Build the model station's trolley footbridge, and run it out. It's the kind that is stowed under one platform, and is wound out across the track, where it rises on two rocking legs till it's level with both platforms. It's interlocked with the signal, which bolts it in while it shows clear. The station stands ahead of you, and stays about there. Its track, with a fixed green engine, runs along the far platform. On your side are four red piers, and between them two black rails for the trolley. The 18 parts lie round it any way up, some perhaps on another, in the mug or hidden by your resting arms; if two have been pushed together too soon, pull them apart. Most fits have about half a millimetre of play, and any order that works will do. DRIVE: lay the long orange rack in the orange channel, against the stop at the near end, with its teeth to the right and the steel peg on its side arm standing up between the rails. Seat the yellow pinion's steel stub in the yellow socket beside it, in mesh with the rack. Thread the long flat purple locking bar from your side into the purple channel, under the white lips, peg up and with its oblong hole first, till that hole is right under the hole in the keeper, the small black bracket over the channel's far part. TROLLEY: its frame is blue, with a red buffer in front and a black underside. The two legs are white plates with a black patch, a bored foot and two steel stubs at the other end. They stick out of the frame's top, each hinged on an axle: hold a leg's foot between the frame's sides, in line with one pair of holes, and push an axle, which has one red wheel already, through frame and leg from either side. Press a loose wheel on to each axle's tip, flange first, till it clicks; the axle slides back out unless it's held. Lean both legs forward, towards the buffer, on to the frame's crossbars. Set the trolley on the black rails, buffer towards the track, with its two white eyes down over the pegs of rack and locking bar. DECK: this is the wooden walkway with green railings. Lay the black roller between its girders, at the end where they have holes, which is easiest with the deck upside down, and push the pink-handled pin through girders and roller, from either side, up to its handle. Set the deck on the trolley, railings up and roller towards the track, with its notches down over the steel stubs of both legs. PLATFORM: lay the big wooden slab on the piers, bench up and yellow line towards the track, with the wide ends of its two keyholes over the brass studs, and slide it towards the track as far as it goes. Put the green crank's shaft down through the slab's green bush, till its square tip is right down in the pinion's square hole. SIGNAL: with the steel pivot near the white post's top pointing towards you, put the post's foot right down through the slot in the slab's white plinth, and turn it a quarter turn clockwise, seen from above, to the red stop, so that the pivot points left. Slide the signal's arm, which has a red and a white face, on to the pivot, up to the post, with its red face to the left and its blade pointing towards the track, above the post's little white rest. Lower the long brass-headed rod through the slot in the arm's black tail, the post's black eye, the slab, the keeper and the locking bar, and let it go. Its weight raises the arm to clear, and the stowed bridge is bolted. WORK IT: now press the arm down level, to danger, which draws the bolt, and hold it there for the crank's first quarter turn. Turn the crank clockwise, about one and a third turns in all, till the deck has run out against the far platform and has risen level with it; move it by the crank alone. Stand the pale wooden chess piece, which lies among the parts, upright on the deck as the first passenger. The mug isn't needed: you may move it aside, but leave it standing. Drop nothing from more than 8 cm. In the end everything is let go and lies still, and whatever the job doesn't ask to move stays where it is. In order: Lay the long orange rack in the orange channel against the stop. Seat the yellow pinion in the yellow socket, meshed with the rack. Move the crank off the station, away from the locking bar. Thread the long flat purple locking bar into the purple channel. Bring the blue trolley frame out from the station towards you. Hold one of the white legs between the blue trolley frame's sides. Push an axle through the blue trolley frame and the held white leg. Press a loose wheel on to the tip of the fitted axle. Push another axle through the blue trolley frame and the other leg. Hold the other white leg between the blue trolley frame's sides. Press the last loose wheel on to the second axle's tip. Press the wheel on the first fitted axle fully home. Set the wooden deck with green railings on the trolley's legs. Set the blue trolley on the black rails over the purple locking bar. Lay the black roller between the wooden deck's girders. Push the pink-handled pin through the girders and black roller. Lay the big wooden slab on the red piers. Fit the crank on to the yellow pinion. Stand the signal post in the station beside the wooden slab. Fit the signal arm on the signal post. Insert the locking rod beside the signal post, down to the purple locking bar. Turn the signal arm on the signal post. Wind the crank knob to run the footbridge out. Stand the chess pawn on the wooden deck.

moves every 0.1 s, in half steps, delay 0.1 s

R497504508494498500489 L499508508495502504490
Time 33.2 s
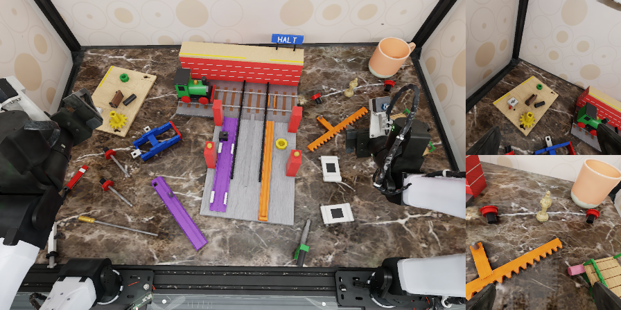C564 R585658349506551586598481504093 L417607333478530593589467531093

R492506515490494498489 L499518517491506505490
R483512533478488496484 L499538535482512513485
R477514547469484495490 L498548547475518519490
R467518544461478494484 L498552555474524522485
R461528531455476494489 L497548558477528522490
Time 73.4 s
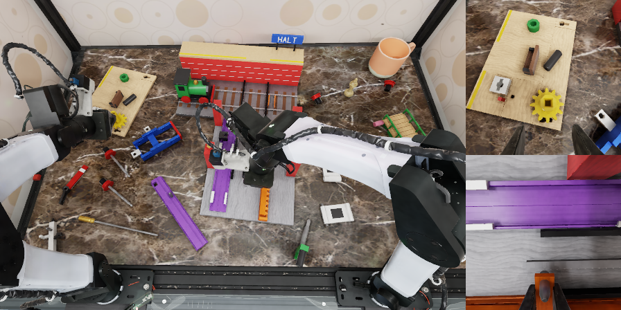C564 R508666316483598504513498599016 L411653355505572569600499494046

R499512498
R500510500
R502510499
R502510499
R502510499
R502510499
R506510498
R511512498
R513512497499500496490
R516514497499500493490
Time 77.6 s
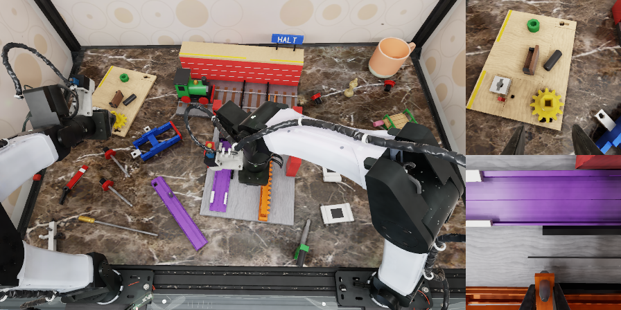C564 R509666315497600499512501599016 L411653355505572569600499494046

R500472503
R500472503
R500472503
R500472503
R500474503
R500478503
R500482503
R500490503
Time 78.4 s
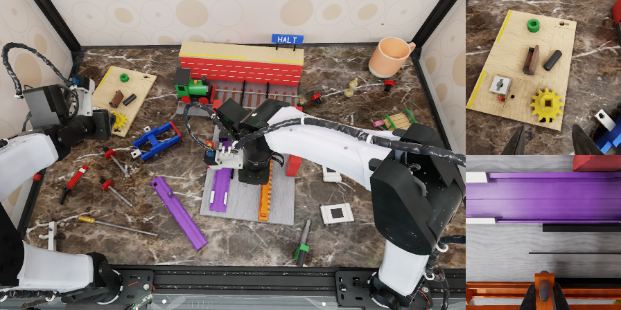C564 R509663315497600499512501599016 L411653355505572569600499494046

R500492503
R500492503
R500492503
R500492503
R500492503
R500492503
R500492503
R498492501
R498496501
hold
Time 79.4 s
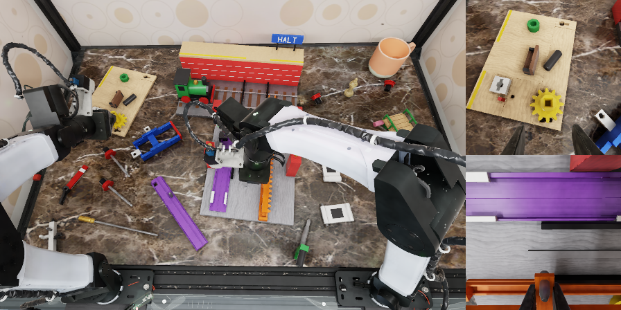C564 R509662316496600501512500599016 L411653355505572569600499494046

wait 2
R497504500501500504490
R497508500501500510490
R497514500501500513490
R497520497499500514490
R493524495499500517490
R495524497499502517490
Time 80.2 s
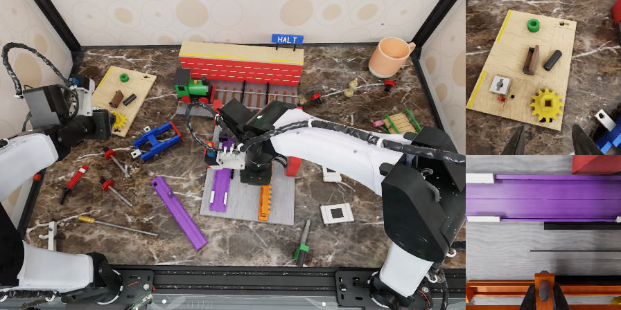C564 R509663315492600501511499599016 L411653355505572569600499494046

R494522500499502517490
R491520502500502516490
R491524502501500513490
R493526501499500508490
R493522501498500507490
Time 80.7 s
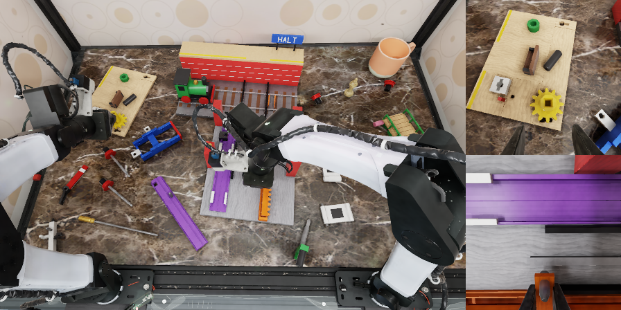C564 R509666315487599502512499599016 L411653355505572569600499494046

R494516500
R496516498
R499516496
R499518496
R500518497
R502518496
R500518494
R500518494
R500518494
R500518494
R500518494
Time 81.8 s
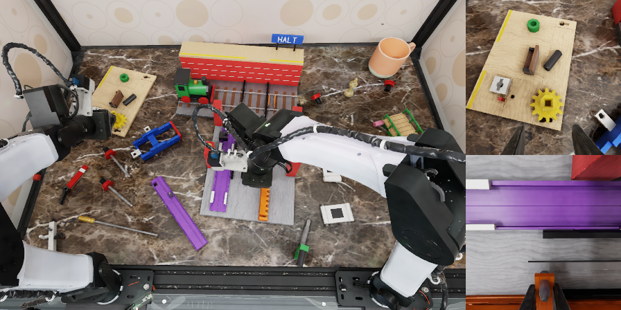C564 R508666315485599503511498599016 L411653355505572569600499494046

R502516496
R502512499
R502510499
R500510497
R499510498
R500510500
R502510499
R502510499
R500510497
R500510500
R502510499
R502510499
R499510498
R499510498
R503508500499500496490
R506508500498500491490
R508506501495500488490
R510504502495500485490
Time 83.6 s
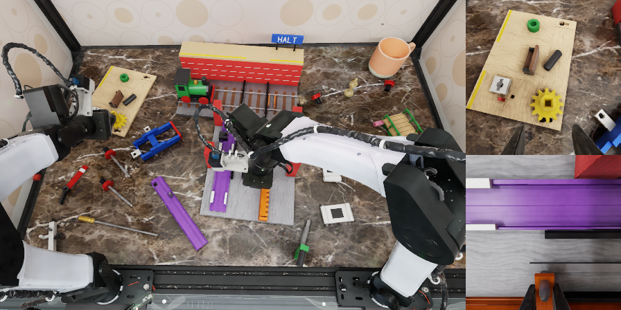C564 R508667315484599502512500599016 L411653355505572569600499494046

R511504504496498483490
R513506502497498481490
R511510501496498480490
R510512499497500479490
R508514501497500479490
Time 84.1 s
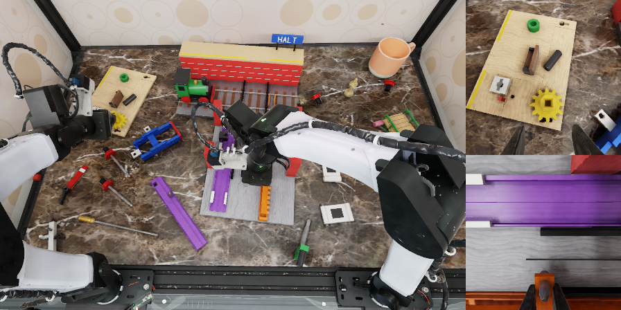C564 R509666316490600500512501599016 L411653355505572569600499494046

R507514499497500479490
R506514498497500479490
R507514496497502479490
R507514496496502477490
R507512496496504477490
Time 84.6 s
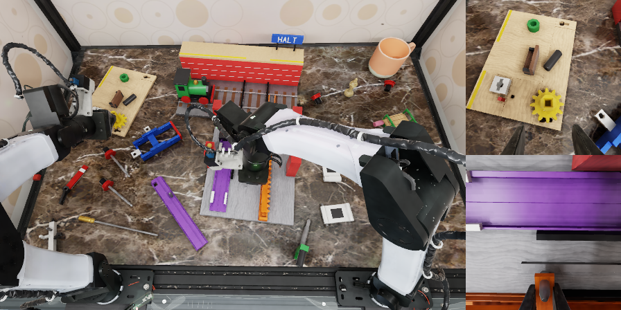C564 R508668317498600500510501599016 L411653355505572569600499494046

R503512495496504480490
R503514492497504481490
R506512492497504484490
R509512492498502486490
R509510492497502487490
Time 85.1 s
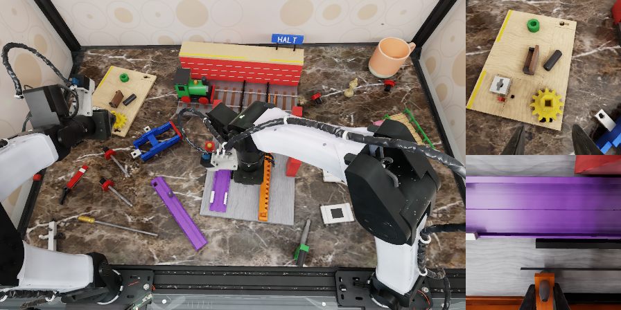C564 R507668317503600499511500599016 L411653355505572569600499494046

R508510493498502489490
R508510493496502490490
R508510493496502490490
R508510493496502490490
R508510493496502490490
R508510493496502490490
R508510493496502490490
R507510496498502491490
R507510496499502490490
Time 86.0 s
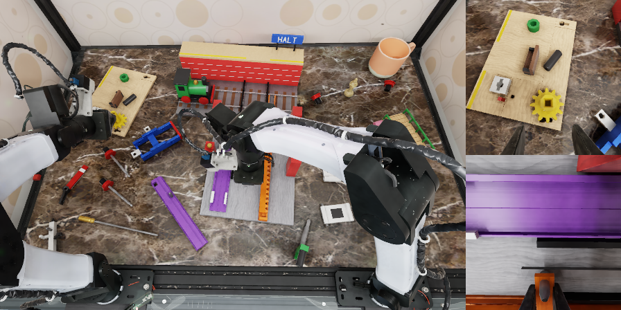C564 R508668317505600499511501599016 L411653355505572569600499494046

R506510495498502491490
R506508495498502491490
R506508495498502491490
R506506495498502494490
R506506495498502494490
